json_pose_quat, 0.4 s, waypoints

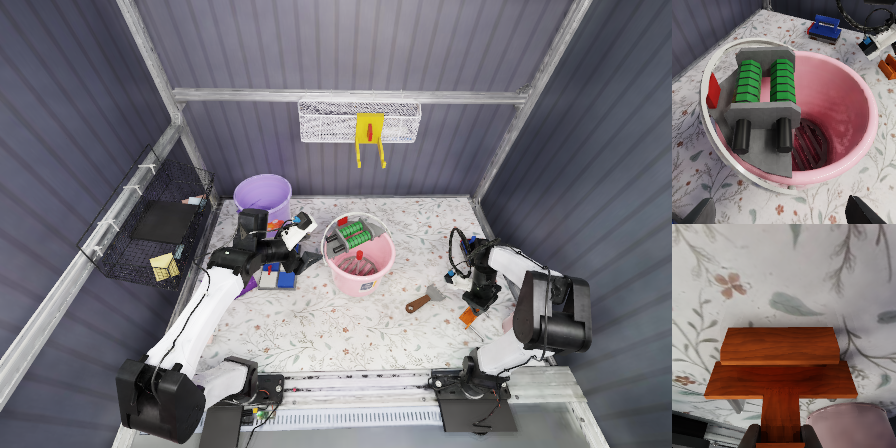R 192 -382 63, -24 -19 -95, 63 -78 0, 22. L 289 122 272, 43 -76 -48, -88 -48 -2, 72. Camera -141 71 878, 64 -2 -76, -2 -100 1
{"right": {"position": [0.192, -0.382, 0.063], "rotation": [0.052, 0.931, 0.329, -0.148], "gripper": 0.022}, "left": {"position": [0.289, 0.122, 0.272], "rotation": [0.251, 0.737, -0.446, 0.442], "gripper": 0.072}}

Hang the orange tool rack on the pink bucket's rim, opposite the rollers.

{"right": {"position": [0.197, -0.380, 0.105], "rotation": [0.054, 0.929, 0.340, -0.134], "gripper": 0.000}, "left": {"position": [0.276, 0.111, 0.278], "rotation": [0.219, 0.621, -0.527, 0.536], "gripper": 0.074}}
